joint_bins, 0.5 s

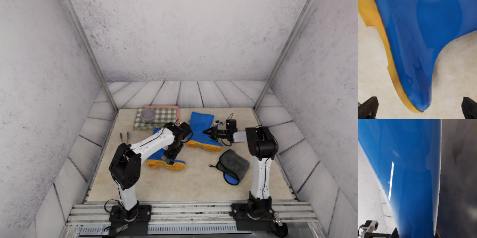R joints 5 127 67 21 -62 56, 460 -119 53, 30 91 -30, -11 -27 -96, 26. L joints -41 103 86 -72 -5 -104, 259 95 118, 6 7 -100, 88 -47 2, 95. Camera -149 63 886, 67 0 -75, -1 -100 0

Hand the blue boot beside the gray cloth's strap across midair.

128 128 128 128 128 128 0 128 128 128 128 127 129 254
